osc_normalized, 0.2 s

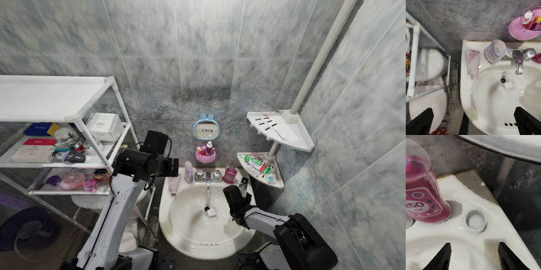R 301 -192 57, 74 -33 -58, -40 -92 1, 56. L 277 174 321, 51 0 -86, 0 -100 0, 95. Camera -79 28 867, 71 -2 -71, -1 -100 2

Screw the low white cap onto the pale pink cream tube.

[0.001, 0.003, -0.021, -0.008, -0.004, -0.011, -0.17, 0.000, 0.000, 0.000, 0.000, 0.000, 0.000, -1.00]
